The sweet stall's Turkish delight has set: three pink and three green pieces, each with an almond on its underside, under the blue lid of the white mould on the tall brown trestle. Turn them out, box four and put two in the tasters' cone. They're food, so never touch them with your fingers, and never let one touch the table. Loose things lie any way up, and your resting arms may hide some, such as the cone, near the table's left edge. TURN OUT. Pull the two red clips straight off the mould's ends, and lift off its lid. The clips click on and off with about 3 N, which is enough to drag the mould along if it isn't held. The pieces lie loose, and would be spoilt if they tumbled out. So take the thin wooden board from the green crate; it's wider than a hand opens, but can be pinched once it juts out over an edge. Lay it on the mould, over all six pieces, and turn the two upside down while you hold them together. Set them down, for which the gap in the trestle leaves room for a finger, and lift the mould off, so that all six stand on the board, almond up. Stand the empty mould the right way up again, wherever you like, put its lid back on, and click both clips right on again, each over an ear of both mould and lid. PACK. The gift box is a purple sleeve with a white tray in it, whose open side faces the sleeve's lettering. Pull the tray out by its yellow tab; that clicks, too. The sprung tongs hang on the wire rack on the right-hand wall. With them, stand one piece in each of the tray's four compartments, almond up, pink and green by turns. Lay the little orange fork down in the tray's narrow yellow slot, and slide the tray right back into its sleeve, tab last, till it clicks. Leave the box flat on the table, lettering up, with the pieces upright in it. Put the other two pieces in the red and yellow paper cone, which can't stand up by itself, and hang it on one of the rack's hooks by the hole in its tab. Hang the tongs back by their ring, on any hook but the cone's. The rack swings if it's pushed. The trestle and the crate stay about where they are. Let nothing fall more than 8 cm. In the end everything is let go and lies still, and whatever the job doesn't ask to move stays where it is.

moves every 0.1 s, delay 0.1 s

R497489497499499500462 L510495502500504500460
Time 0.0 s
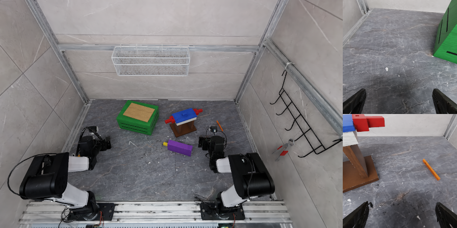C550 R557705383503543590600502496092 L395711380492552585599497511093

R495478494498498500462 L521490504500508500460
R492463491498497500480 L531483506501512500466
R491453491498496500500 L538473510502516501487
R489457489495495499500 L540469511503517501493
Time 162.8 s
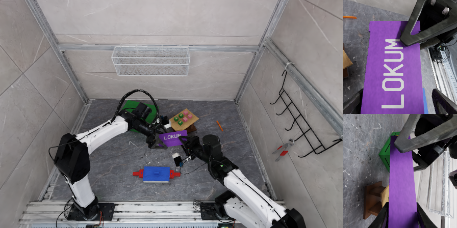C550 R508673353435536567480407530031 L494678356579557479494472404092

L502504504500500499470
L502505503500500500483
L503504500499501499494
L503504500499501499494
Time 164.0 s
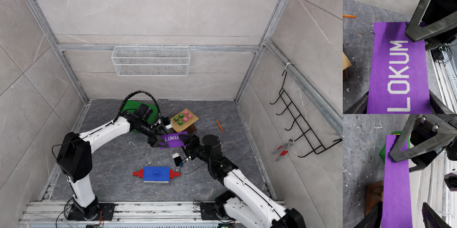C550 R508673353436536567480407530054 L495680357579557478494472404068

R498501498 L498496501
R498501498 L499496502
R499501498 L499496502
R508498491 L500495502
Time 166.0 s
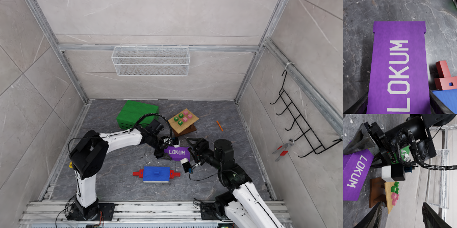C550 R517669345436536567480407531054 L500709354565575487487494401068

L501524503504500502500
L501526501502500502500
L501525500
L500523499
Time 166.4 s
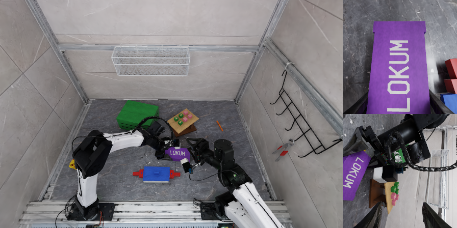C550 R517668345435536567480407531054 L501713355564576489486498401068

L500521499
L500521498
L499521498
L499521498
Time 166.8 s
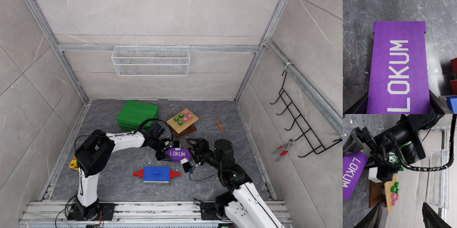C550 R517668345435536567480407531054 L501716356564576490486498401068

L499518498
L499515498
L499513498
L499513498
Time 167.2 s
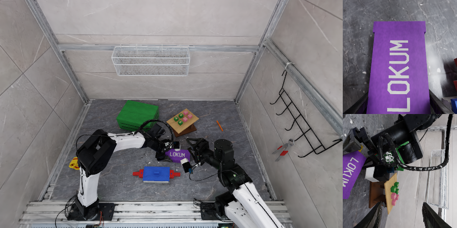C550 R517668345435536567480407531054 L501717356564576490486498401068

L499513497
L498511497
L499507498
L499505499
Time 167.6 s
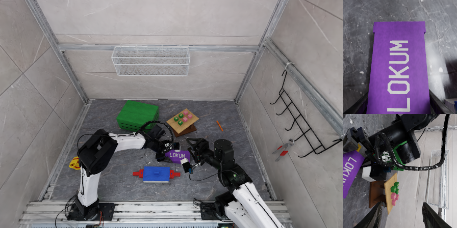C550 R517668345435536567480407531054 L501719355564576490486499401068

L498505498
L498505498
L498504498
L498504498
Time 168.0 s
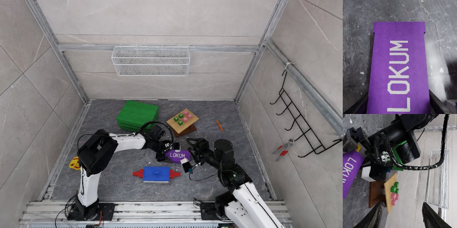C550 R517668345436536567480407531054 L501719356564576490486499401068

L498504498
L498504498
L498504498
L498504498
L498504498
L498504498
L498503498
L498503498
L498503498
L498503498
L498503498
R499508501493501501538 L498503498499499502518
R497515502486503502538 L498503499499499501518
R496523504479504503520 L499500499500500501512
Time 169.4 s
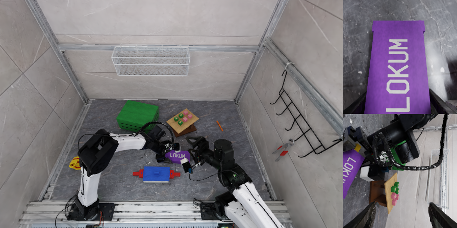C550 R517669345436537567481407532082 L501721355563577490486498401079

R496527504475505503500 L501495502
R498525505474507504500 L500481502
R498520505475507504500 L500467501
R497516505476507505500 L491455503501499497500
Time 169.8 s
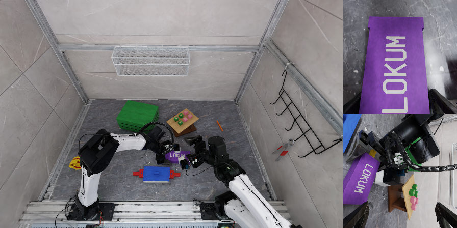C550 R515679347438551559484418554091 L500722354562578489486497401085

R497516504477507505500 L484445506501499492500
R498511501482505505500 L488444509504500489500
R497508500483504505500 L482459512504501483460
R496507500483504505500 L478477509504503480460
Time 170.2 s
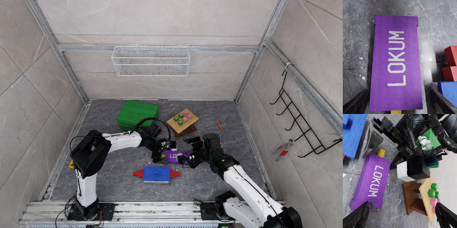C550 R515687349441562551490431571091 L494715354561579488490493401076

R496508501482503505500 L476487508504504478473
R496513501479504505500 L485486508505503483474
R495516501477504506500 L493487508505502490474
R494519501474505506500 L498487507505501495490
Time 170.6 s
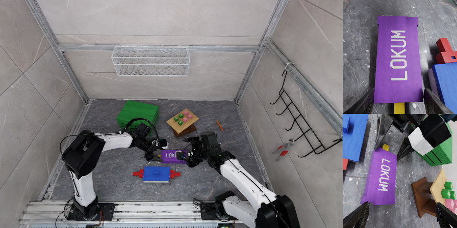C550 R514692351441568544495443582091 L488714355573567486487494401068

R494520500473505506500 L499487507505501496490
R494519500473505507500 L499487506505501496490
R493519499473505507500 L499487507505501496490
R495511497479504506500 L500487506505500497490
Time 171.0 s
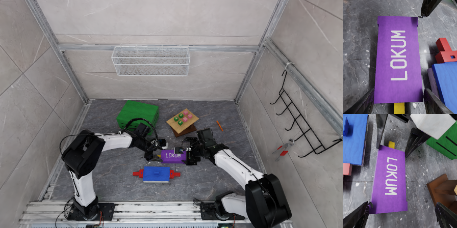C550 R513700353442575531502464593091 L487714355573567486487494401068

R494509496480503506500 L501488506505500497490
R495507496481503506500 L503488505505501497490
R495510497481503506500 L504489504504501497490
R496507495484502505500 L505490504503501497490
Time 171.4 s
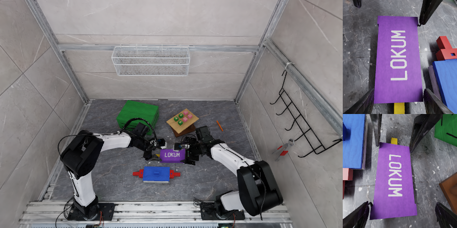C550 R512704355441578521508479597091 L486714356573567488487496401068

R497505494486502505500 L505491503502501497490
R496503495486501505500 L505492503502501497490
R496504496486501505500 L504494502
R496505496485501504500 L504494502
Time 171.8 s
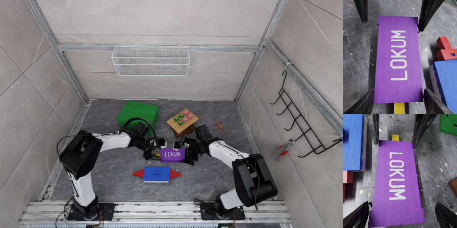C550 R511708355440578516511488599091 L486713356573567488487497401068

R497505494485502504500 L504494502
R497503494486501504500 L504495501
R498501493489501504500 L503497501
R498499493491500504500 L502499500
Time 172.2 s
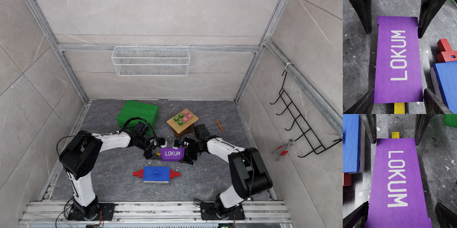C550 R511710356439579511513496599091 L487712357575566489487499401068

R498497492492500504500
R498497493492500504500
R498497493493500503500
R499498493493499503500
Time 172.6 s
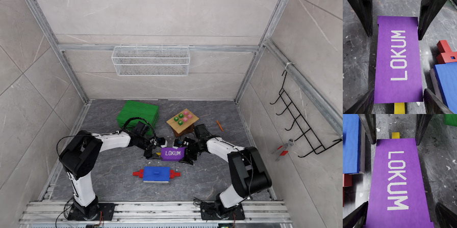C550 R511710356439578510514498599091 L487711357575565489486499401068

R499498494494499502500
R499499495495499502500
R499500495497499501500
R500500497
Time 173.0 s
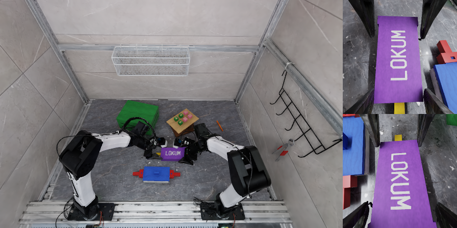C550 R511710355437577506513504599091 L487711357575565489486499401068

hold
hold
hold
hold
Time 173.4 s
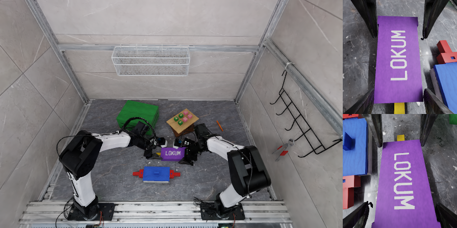C550 R511710354436577504513505599091 L487711357575565489486499401068

R500490502 L499491499
R499480501 L499482499499499500490
R489477505502496499500 L488479500499495500490
R480479507502493499500 L478479501499493500490
R477484507501492499500 L472486501497491501490
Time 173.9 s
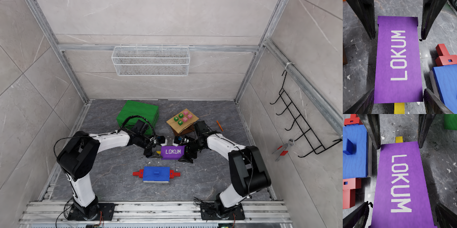C550 R509705357436577505512504599091 L487706358576564491487501401068

R483495501499493499500 L476498497495493503490
R492509497498496498500 L483514492493495503490
R496514496498497498500 L488521490494497503490
R495515497499497499500 L489523491495497503490
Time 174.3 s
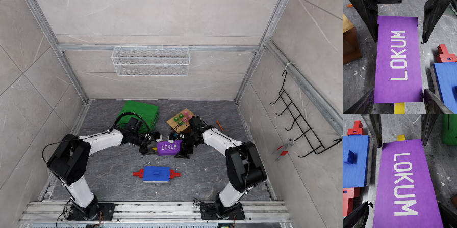C550 R504702359436577501507504600091 L481703359577564496494501400068

R494515498500497499500 L492519496497497502490
R494512499501497500500 L493517499498497501490
R494512499502497500500 L493518500498497501490
R495512499502497500500 L492520498497497502490
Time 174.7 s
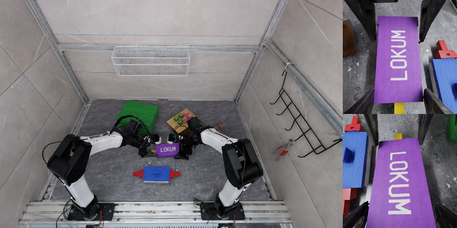C550 R503706359437577499505506600091 L480706358577564496494501400068

R495513498501497500500 L492522498496497502490
R496512497 L493521497496497503490
R497510495 L493520497496497503490
R497507495 L494517496496498503490
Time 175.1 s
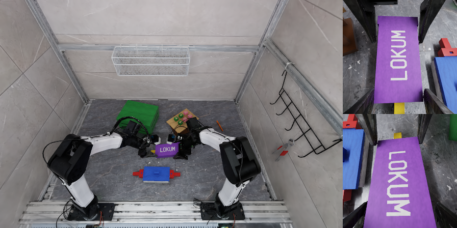C550 R502708360437577499504505600091 L480707359577563497495502400068

R498506494 L494517496496498503490
R498506494 L494516496496498503490
R498506493 L494517496495498503490
R499505494 L494515496496498503490
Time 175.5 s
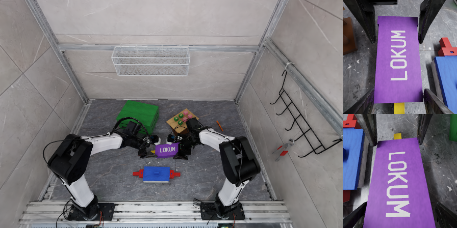C550 R502709360436577499504505600091 L479708358577564497496501400068

R499503497 L496510498497498502490
L498504500
L499501502
L499500502
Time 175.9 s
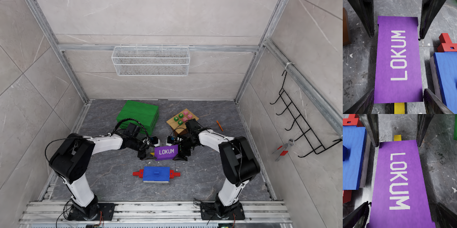C550 R502710359437577498503505600091 L478711357576565496497497400068

hold
hold
hold
hold
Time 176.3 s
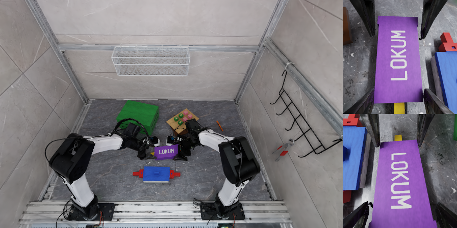C550 R501709359437577498503504600091 L478711358576565497498497400068

hold
R511490498
R522481497
R531476495500502500500
R536471495502503500500
R536478492502504500500 L508499499500503502490
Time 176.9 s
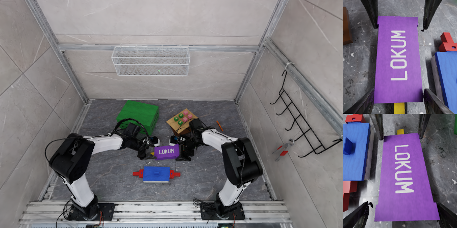C550 R507707358437578498504506600091 L478711358576565497498497400068

R537490487501505500500 L516499497500505505490
R539502483499506500500 L522499497499506507490
R539507483499507500500 L524498495499507507490
R527502489501504500500 L515500494499505506490
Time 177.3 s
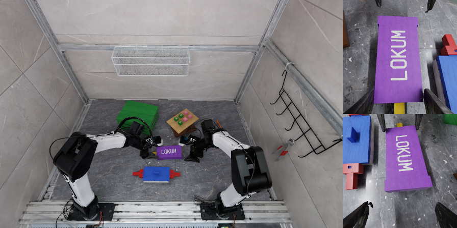C550 R519705355437578503511505599091 L482711358573568494495497400068

R514497494 L513502494498504507490
R504494497 L514502494498505507490
R501494497 L520500494499506508490
R501494498 L519499494499506507490
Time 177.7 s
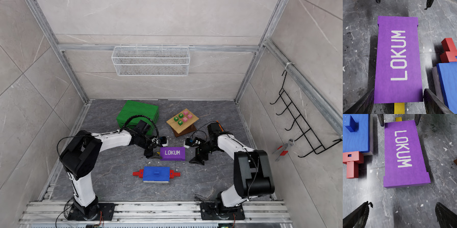C550 R524707354437578505514504599091 L487712358569572490491495401068

R501494498 L514500493499505507490
R501494498 L509503494499504506490
R501495498 L507505494499504505490
R501497498 L506505495499504504490
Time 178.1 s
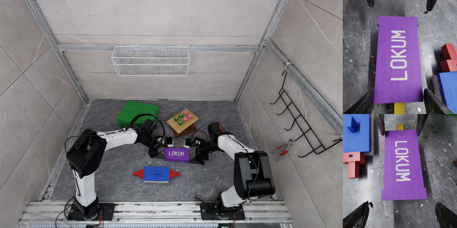C550 R524706353437578506513503599091 L492712357565575487487494401068

L505505496499503503490
L504505497500503502490
L503506497501503501490
L504504497
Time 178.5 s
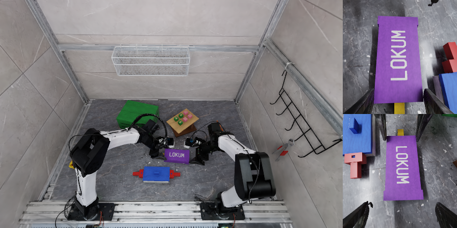C550 R524705353437577506513504599091 L492714357562577485486492401068

L504501497
L504501497
L504501497
L504501497
L504501497
L503501497
L502500498
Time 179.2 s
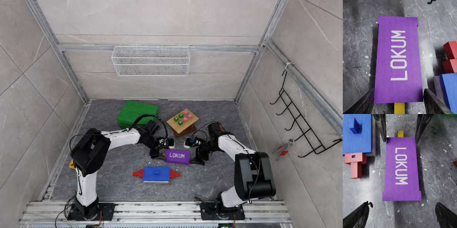C550 R524705353437577505513504599091 L493715356562577485485493401068

hold
hold
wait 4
L499501500499500501519
L499501500499500501519
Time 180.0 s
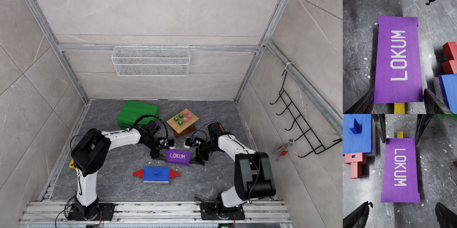C550 R524705353437577505513504599091 L494715356562577484484493402068

L499500500499500501516
hold
L500498500
hold
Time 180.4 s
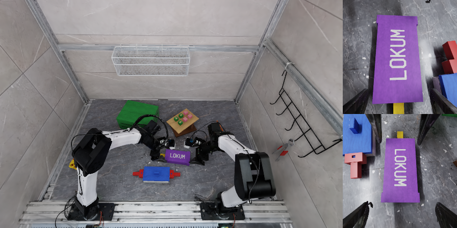C550 R524705353437577505513504599091 L493715356561577483483492402085

hold
hold
L492494502501498494500
L484490503502497489500
R490503501 L478487501503497484500
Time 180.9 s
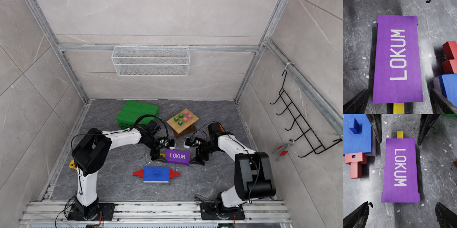C550 R524705353437577505513504599091 L493716355562577484484492402085

R480505502 L477478504505497481500
R482505502 L490475505506499482500
R482506504 L501477503506501486500
R485507506499503500500 L505482501504502490500
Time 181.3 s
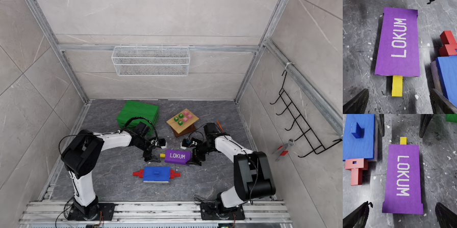C550 R519706352436577505511503599092 L485715357570571488489495401085

R484509505499503499500 L504487498502502493500
R489509504498503498500 L502489496501502494500
R492509505498503498500 L502489496501502494460
R494508506499503498500 L501491497501501495460
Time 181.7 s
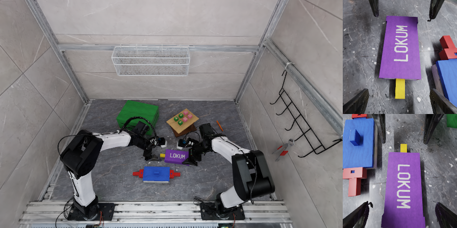C550 R515706353435576505511503599092 L486713357573568489488497401076

R493509506499503497500 L501493498501501497474
R492509505499503497500 L501497500501500499494
R493510505499503497500 L500500500
R494510505499503497500
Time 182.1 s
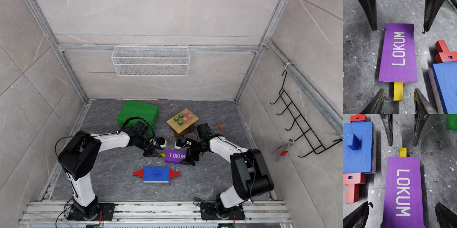C550 R512707353434575505511503599092 L486711356575565489486498401041

R496509505499503496500
R499508505500503496500
R501507505500503496500
R502507505500502497500
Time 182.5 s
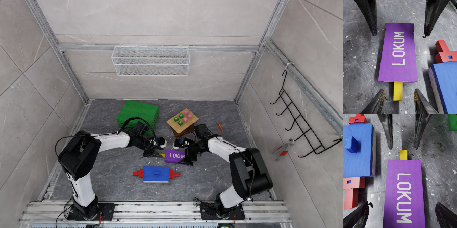C550 R510708353434575505511504599092 L486711356575565489486498401041

R502507505500502497500
R502507504499502497500
R502506504500502497500
R501503503
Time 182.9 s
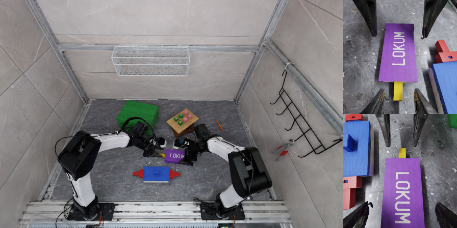C550 R510709354435576505513504599092 L486711356575565489486499401041

R500500502
hold
hold
hold
